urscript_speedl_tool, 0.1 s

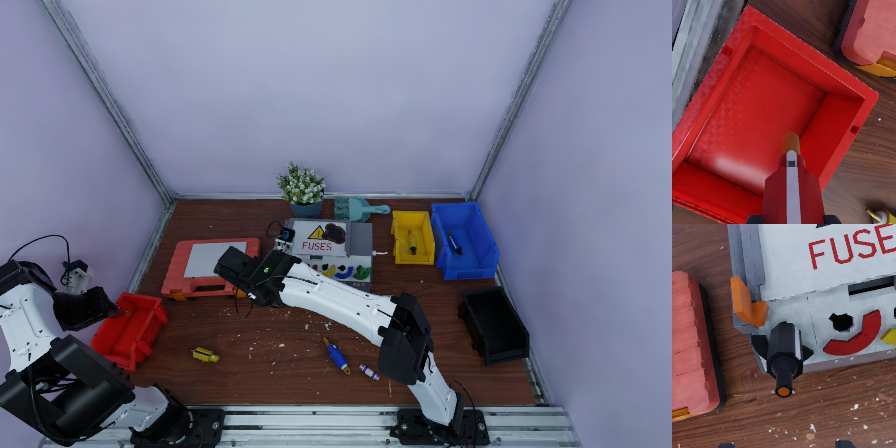R -140 672 408, 0 75 67, 96 19 -22, 44. L -549 710 325, 5 94 35, 91 -18 37, 26. Camera 877, -1 77 64, 100 1 0

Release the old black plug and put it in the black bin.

speedl(in_tool([-0.033, -0.033, 0.107, 0.06, 0.13, 0.06]), a=5) # right
rq_move(130) # right
speedl(in_tool([-0.092, -0.070, 0.071, -0.09, 0.18, 0.07]), a=5) # left
rq_move(216) # left
